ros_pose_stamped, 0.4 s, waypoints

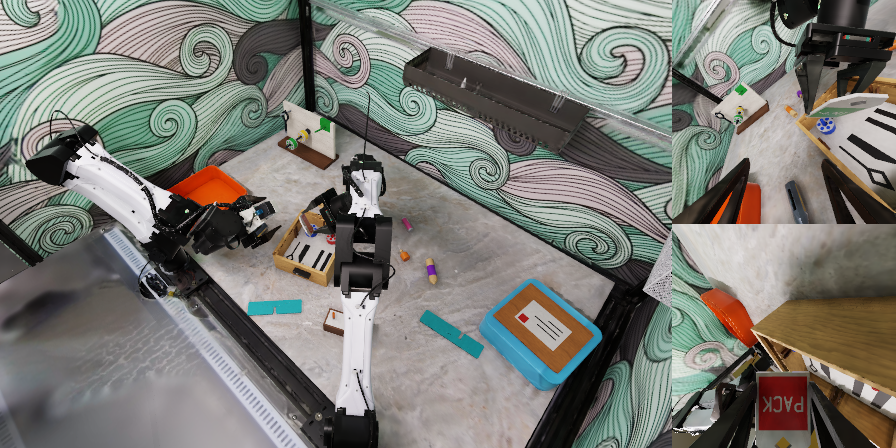R 305 113 91, -45 62 -65, -10 -75 -65, 55. L 227 181 130, 95 4 -31, -16 -80 -58, 77. Camera -96 -360 821, 46 44 -77, 69 -72 0
right_pose: {position: {x: 0.3052, y: 0.1125, z: 0.0913}, orientation: {x: -0.907, y: -0.035, z: 0.232, w: 0.350}}
right_gripper: {position: 0.0549}
left_pose: {position: {x: 0.2270, y: 0.1809, z: 0.1302}, orientation: {x: -0.771, y: 0.247, z: -0.551, w: 0.200}}
left_gripper: {position: 0.0771}

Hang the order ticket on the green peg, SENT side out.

right_pose: {position: {x: 0.3037, y: 0.1241, z: 0.1197}, orientation: {x: -0.890, y: -0.029, z: 0.246, w: 0.384}}
right_gripper: {position: 0.0445}
left_pose: {position: {x: 0.2258, y: 0.1411, z: 0.1504}, orientation: {x: -0.740, y: 0.256, z: -0.580, w: 0.225}}
left_gripper: {position: 0.0783}
